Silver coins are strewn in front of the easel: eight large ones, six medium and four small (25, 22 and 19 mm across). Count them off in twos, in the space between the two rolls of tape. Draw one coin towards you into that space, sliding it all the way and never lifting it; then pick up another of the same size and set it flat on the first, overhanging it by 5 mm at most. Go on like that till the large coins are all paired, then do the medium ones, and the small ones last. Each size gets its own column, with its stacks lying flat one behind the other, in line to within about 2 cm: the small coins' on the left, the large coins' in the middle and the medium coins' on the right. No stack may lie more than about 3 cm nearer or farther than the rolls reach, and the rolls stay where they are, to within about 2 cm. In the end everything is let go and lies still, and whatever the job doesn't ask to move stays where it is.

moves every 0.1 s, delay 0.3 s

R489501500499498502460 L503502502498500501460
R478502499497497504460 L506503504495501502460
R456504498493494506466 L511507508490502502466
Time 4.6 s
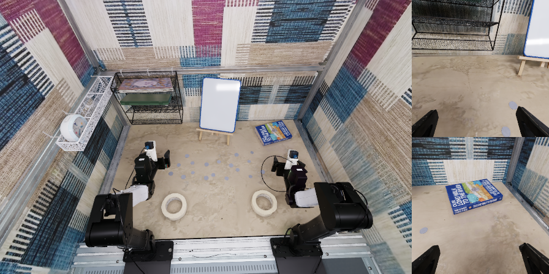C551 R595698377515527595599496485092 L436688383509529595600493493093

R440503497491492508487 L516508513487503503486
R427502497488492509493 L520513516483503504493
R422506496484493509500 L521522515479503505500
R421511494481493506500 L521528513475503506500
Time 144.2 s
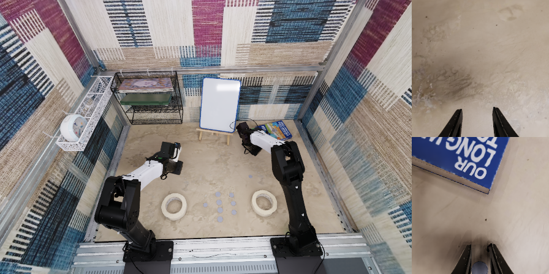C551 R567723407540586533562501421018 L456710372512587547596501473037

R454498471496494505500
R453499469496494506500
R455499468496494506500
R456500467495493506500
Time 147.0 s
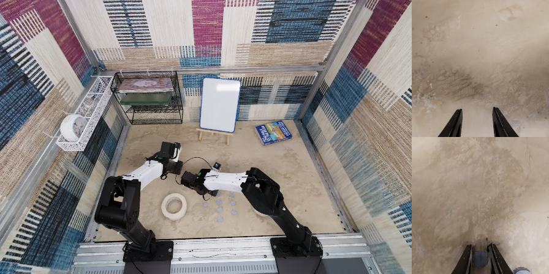C551 R501723352524585547588502453018 L456710372512587547596501473037

R486502476495501501500
R490502481495501501500
R492502484495501501500
R493502486496501501500
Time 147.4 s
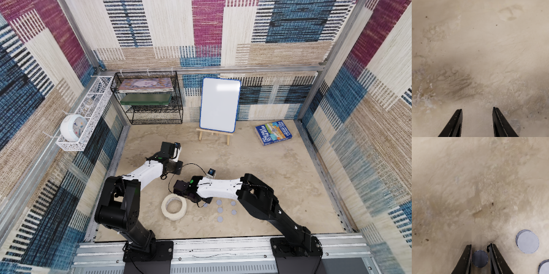C551 R496723345524585547588502453018 L456710372512587547596501473037

R494502488496500501500
R494502488496500501500
R494502489496499501500
R494502489496499501500
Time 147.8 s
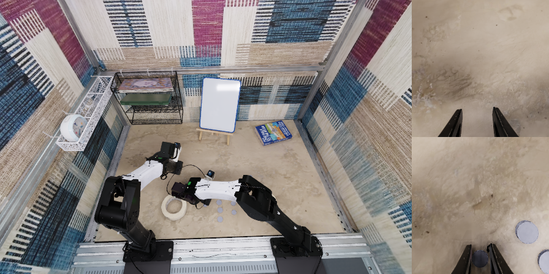C551 R495723344524585546587502451018 L456710372512587547596501473037

R495502490496499501500
R496502493497500501500
R498502497
R499502499
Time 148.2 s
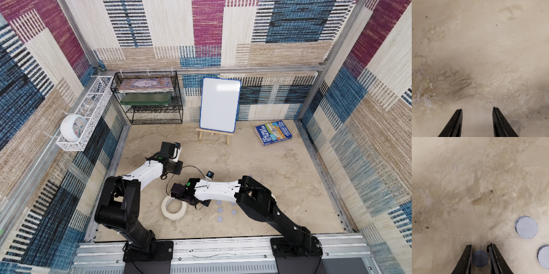C551 R494723342524586545588501452018 L456710372512587547596501473037

hold
hold
R498486504503500503516
R496471508506500505516
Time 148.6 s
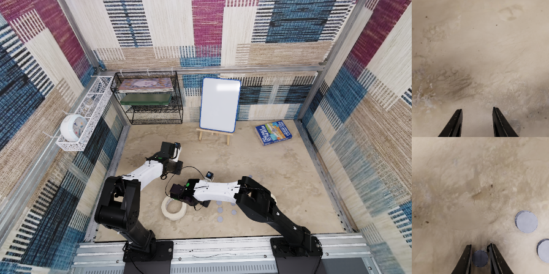C551 R494723341524587544587501451018 L456710372512587547596501473037

R494457510507500509509
R492444512509499514500
R497441516509497515500
R503443518509495514500
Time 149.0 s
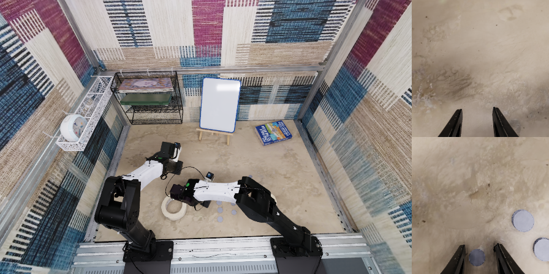C551 R494723340524587543587500451033 L456710372512587547596501473037

R518457524507490510500
R529470529506486508500
R541475536505481506500
R541473541506478508500
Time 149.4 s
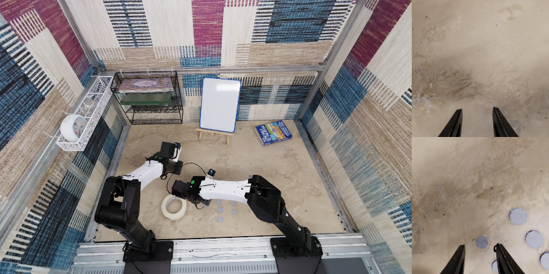C551 R494713340512589545589510456033 L456710372512587547596501473037

R538470543507474509500
R536470542508472508500
R536471542508471506500
R538473540508470503500
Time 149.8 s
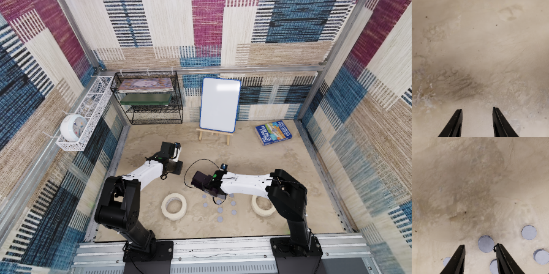C551 R513714347505591540595508470033 L456710372512587547596501473037

R540475539508469501500
R543476537508469499500
R545476535507469497500
R547477534507469495500
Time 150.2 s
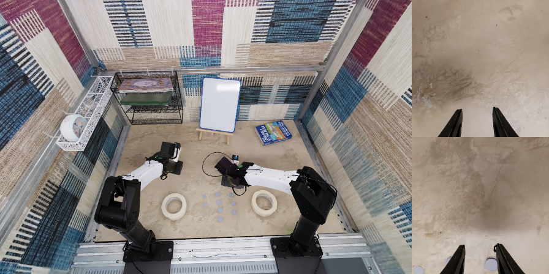C551 R528713356493593537599510493033 L456710372512587547596501473037

R543478530506471494500
R540479525506473493500
R530486518504478493500
R522495515502483494500
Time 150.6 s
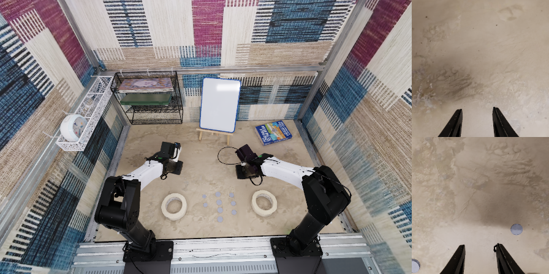C551 R544713364487594531598508518033 L456710372512587547596501473037

R513498511502488495500
R509499508502493496500
R507493509504496497500
R507490511505499498500
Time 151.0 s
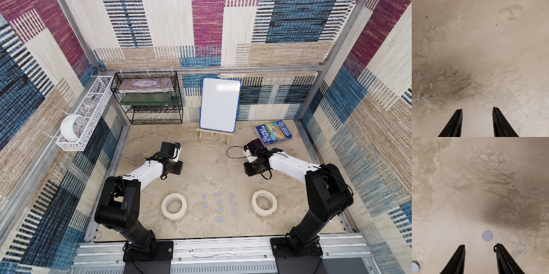C551 R551714366487596525594504535033 L456710372512587547596501473037

R507489512506500498500
R507488513506501498500
R507486513507501499500
R507486514507501499500
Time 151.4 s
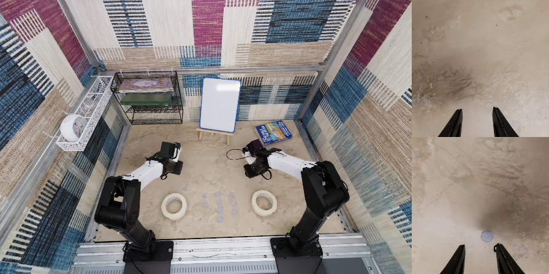C551 R551717365487597521592504538033 L456710372512587547596501473037

R507486514507501499500
R507486514507501499500
R506487513507501499500
R503488510506501499500
R501489508505501500500
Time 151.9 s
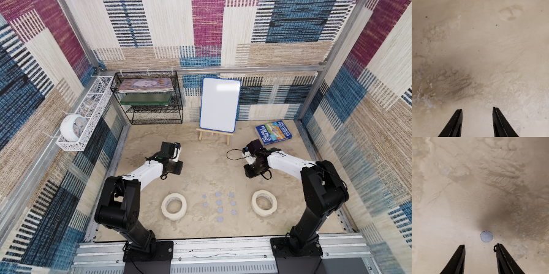C551 R552716366487597522592504538033 L456710372512587547596501473037

R500490506504500500500
R500493505503500500500
R500497502
hold
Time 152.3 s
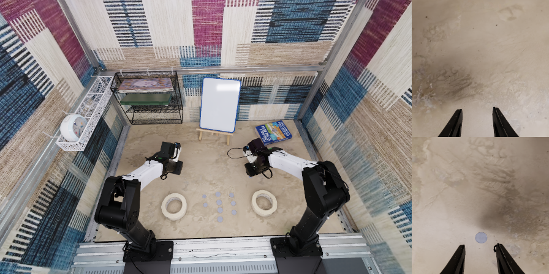C551 R552714368488596525592502538033 L456710372512587547596501473037

hold
hold
R501508498498500500500
R501516496495500499500
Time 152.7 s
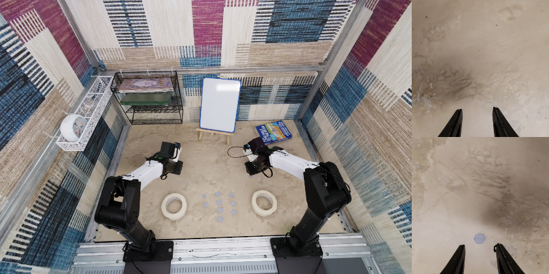C551 R552713369488596527592501538033 L456710372512587547596501473037

R502522494493500498500
R503528492491500497500
R503529491491500497500
R503527491492500497500
R502522492493500498500
R502521492493500498500
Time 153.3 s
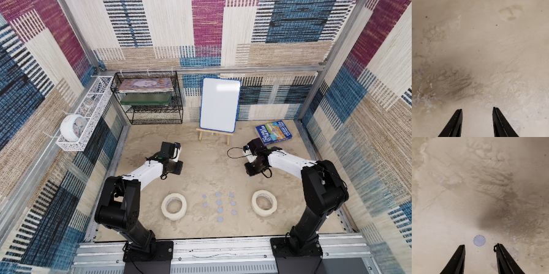C551 R553717368490597523592501538033 L456710372512587547596501473037

R502520492493500498500
R502518492494500498500
R502515493495500498500
R502513494496500499500
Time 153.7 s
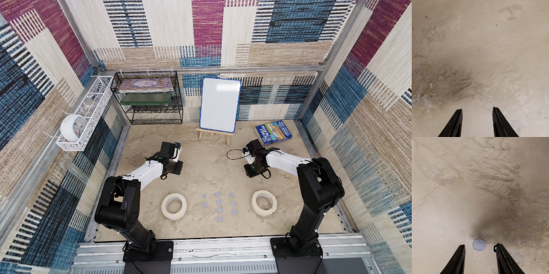C551 R553720367491598520592501538033 L456710372512587547596501473037

R502513494496500499500
R502513493495500499500
R502513492495500498500
R502512493495500499500
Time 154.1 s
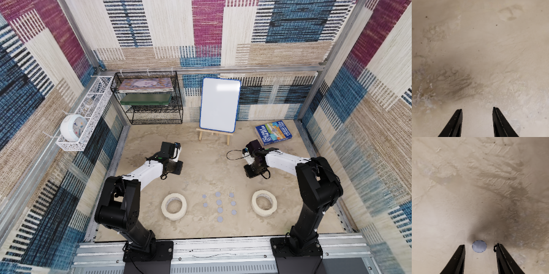C551 R553721367491598520592501538033 L456710372512587547596501473037

R502507494497500499500
R501504495
R501502496
R501502496
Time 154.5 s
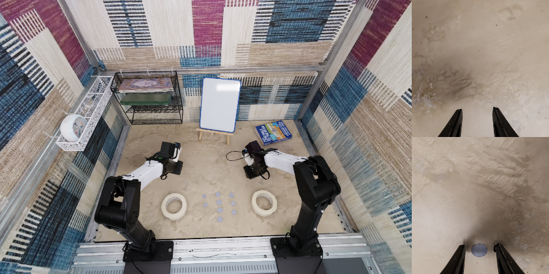C551 R553724366492598517592501538033 L456710372512587547596501473037

R501501496
R501501497
R501501497
R501501497
R501501497
R501501497
R501501497
R501501497
R501501497
R501501497498500500477
R501501497499500500477
R500501499499500500487
R500501499499500500493
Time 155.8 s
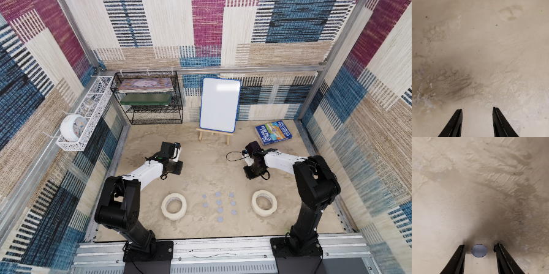C551 R554724366492598517593501538023 L456710372512587547596501473037

R500501499499500500493
R500501499499500500493
R499488503503500501490
R498475507507500503490
R495464509510500504490
R490452514515500506490
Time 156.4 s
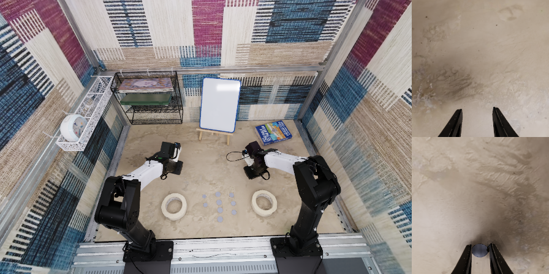C551 R553724366492598517593501538018 L456710372512587547596501473037

R481453515516501507490
R475461511514501507490
R458474499509502506490
R442481490506503506490
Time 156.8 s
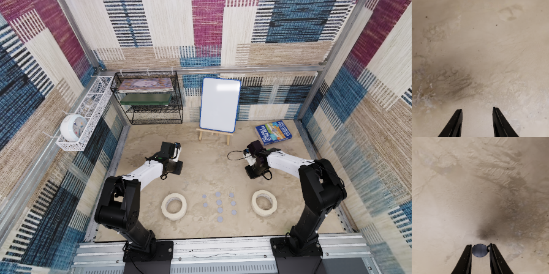C551 R554716366490597522593501538018 L456710372512587547596501473037

R428483483505504507490
R421482482504507508490
R418483484504509507490
R417485483503511507490
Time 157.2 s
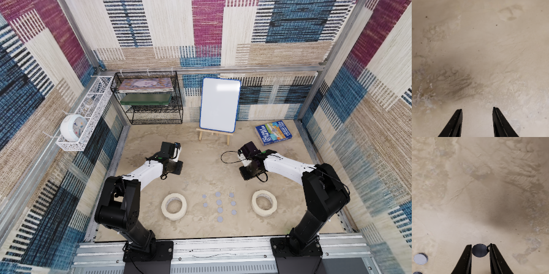C551 R539714358487597522592503540018 L456710372512587547596501473037

R418487481502511506490
R420487479501511505490
R427487482502511505490
R435487484502511504490
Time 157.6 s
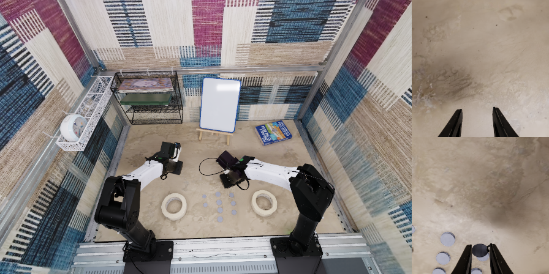C551 R514713348484597520592507538018 L456710372512587547596501473037

R454496489501510502490
R468504494501508500490
R483506500502506499490
R488502503503504500490
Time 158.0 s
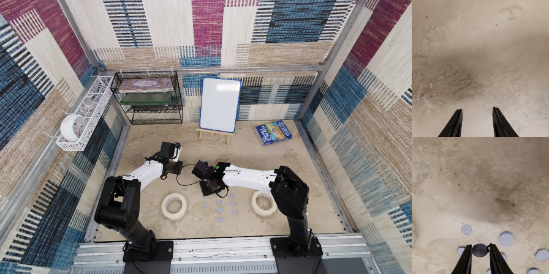C551 R494712340485597519594509533018 L456710372512587547596501473037

R488496505504503502490
R486493507505502503490
R485492507505501504490
R484492507505501504490
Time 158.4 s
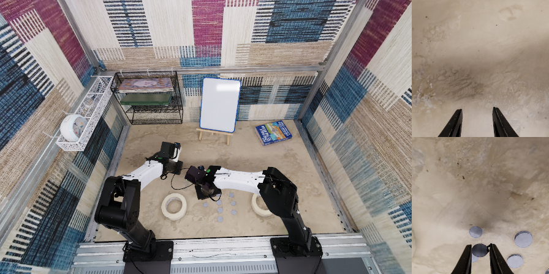C551 R494718338491598516596504529018 L456710372512587547596501473037

R484490507505501504490
R484490507505500504490
R484490507505500505490
R485490507505500505490
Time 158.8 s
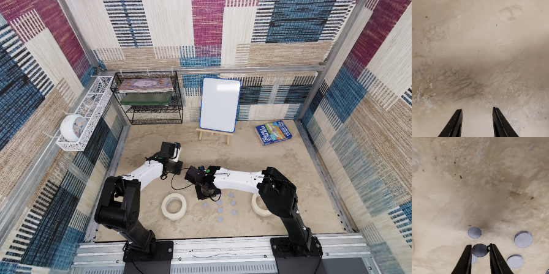C551 R494718338492598515596504528018 L456710372512587547596501473037

R486491506505500504490
R489493505504500504490
R493496504503500503490
R497500502
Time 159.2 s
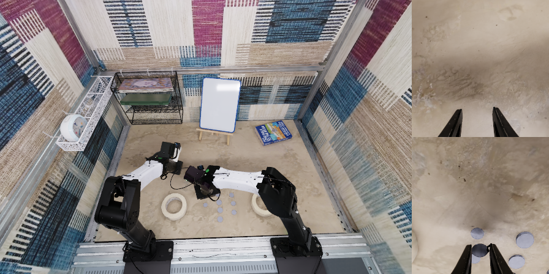C551 R492716339490598518596505528018 L456710372512587547596501473037

hold
hold
R502501499
R502501499
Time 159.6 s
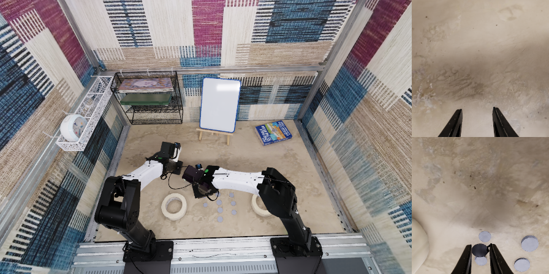C551 R490715340487597520596507528018 L456710372512587547596501473037

R502501499
R502501499
R502501499
R502501499
R502501499
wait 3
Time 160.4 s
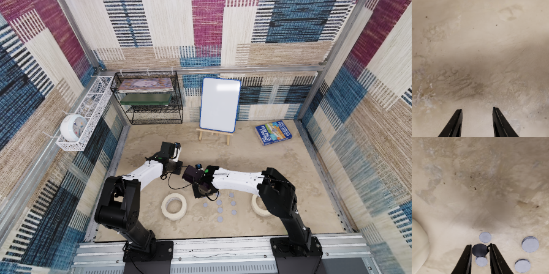C551 R490716340487597520596506528018 L456710372512587547596501473037

hold
R503508500499500498490
R505517501498500495490
R505521501497500495490
R505523500497500494490
R504515500498500496490
R502509500
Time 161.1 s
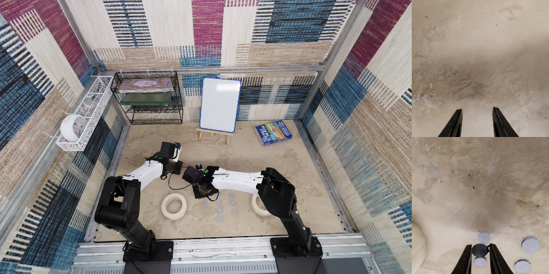C551 R490719340490598519596504528018 L456710372512587547596501473037

R501504502
R501504502
R501504502
R501504501
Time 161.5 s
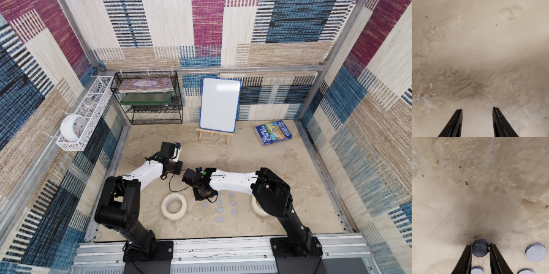C551 R491722339493598518596502528018 L456710372512587547596501473037

R501503501
R501503501
R500502501
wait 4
R499499501500500500514
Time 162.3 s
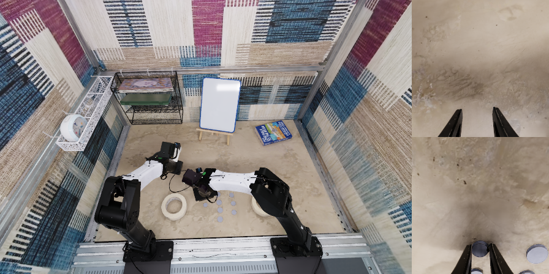C551 R491723339494598517596501528018 L456710372512587547596501473037

R499499501500500500514
R499499501500500500511
hold
R500498500
hold
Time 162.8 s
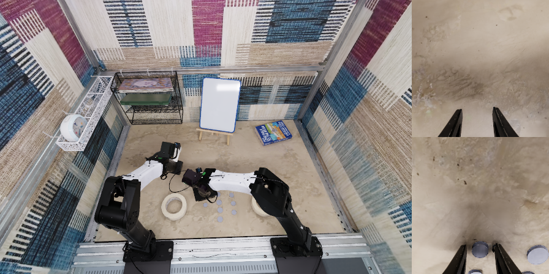C551 R491723339494598517596501529030 L456710372512587547596501473037

R499489501501500502500
R497478503502500505500
R496468505503500507500
R496458507505500510500
R503455510506500511500
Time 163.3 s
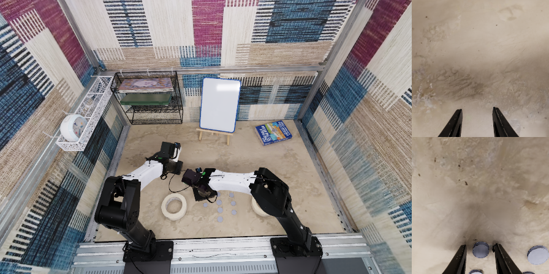C551 R491723339494598517596501529030 L456710372512587547596501473037

R511457512506500511500
R534472518505499507500
R550484523504498505500
R566491529505496503500
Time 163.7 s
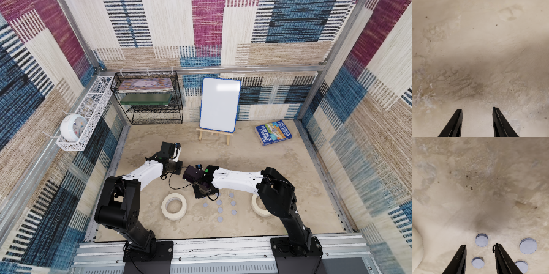C551 R492713341487597521596507529030 L456710372512587547596501473037

R572490533506494504500
R572488534508492504500
R571487535509491504500
R562489531509490503500
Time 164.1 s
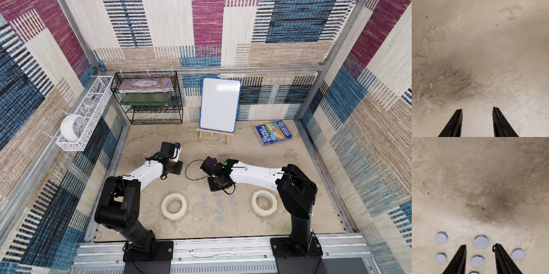C551 R514713349489597522596505527030 L456710372512587547596501473037

R555491527508489502500
R536492519507489502500
R523493513506490502500
R507492507506492503500
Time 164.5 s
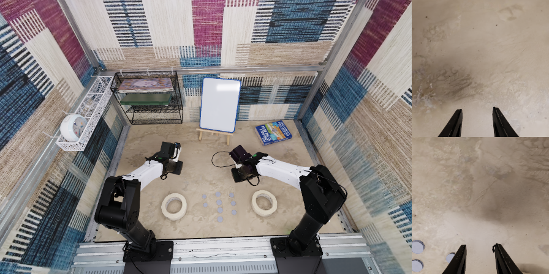C551 R540711360489596527596503529030 L456710372512587547596501473037

R499493503505494503500
R495492501504496504500
R495492501504498504500
R495492500504498504500
